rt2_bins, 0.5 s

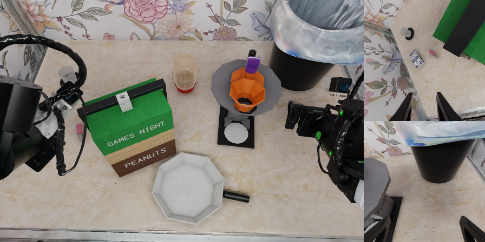R 372 -305 157, 89 -1 -45, -6 -99 -10, 95. L 236 281 280, 63 21 -75, -43 -70 -56, 34. Camera 3 -1 710, 51 3 -86, 3 -100 -2

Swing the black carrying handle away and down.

0 128 128 128 128 128 128 0 127 79 141 172 103 73 165
